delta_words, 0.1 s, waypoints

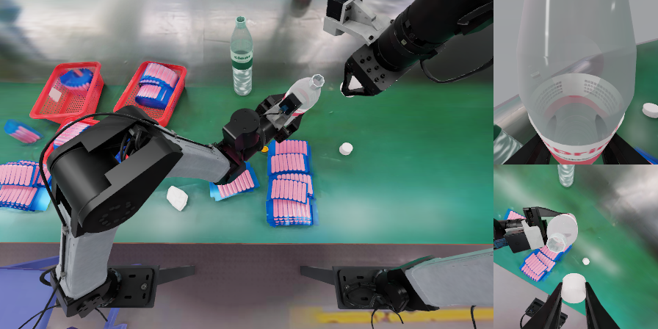R 188 282 281, -9 95 30, 78 -12 61, 31. L 116 422 356, 71 -1 70, 66 34 -67, 57. Camera 553, -1 91 41, 100 1 0

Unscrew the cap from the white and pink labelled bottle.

R right 50 down 7 near 17 cw 15 tipleft 2 close 4 L down 1 tipnear 1 close 4
